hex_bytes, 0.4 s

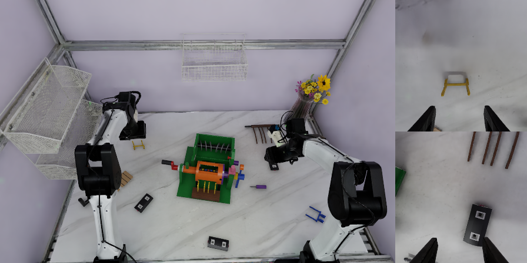R 317 801 529, -21 90 38, 95 10 29, 51. L -263 779 616, -1 96 29, 99 -2 10, 59. Camera 878, 0 77 64, 100 0 0

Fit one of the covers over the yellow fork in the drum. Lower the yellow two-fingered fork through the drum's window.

7DB89579A6D07429507407FD8027F87F38127F961D
